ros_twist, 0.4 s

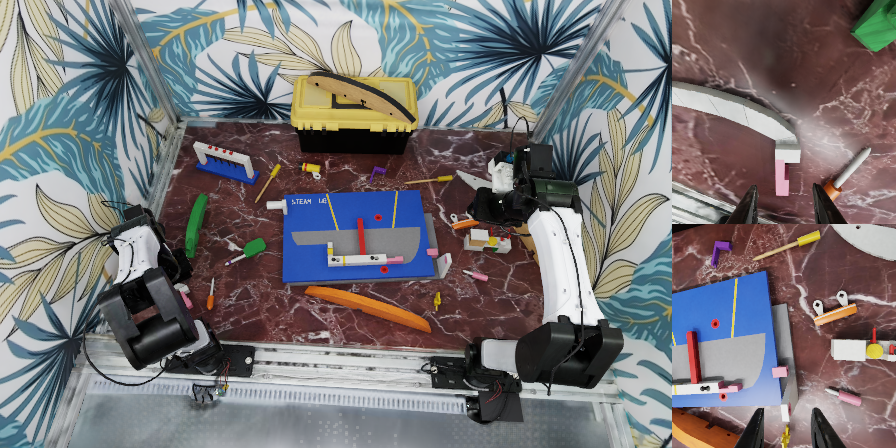R 303 -280 225, 43 21 -88, -2 -97 -24, 29. L 160 403 60, -2 -1 -100, 58 -81 -1, 35. Camera -179 10 979, 50 2 -87, 5 -100 1

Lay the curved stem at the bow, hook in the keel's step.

right_twist: {linear: {x: 0.000, y: 0.000, z: 0.000}, angular: {x: 0.00, y: 0.00, z: 0.00}}
right_gripper: {position: 0.029}
left_twist: {linear: {x: -0.001, y: -0.002, z: -0.045}, angular: {x: 0.00, y: -0.01, z: 0.00}}
left_gripper: {position: 0.036}
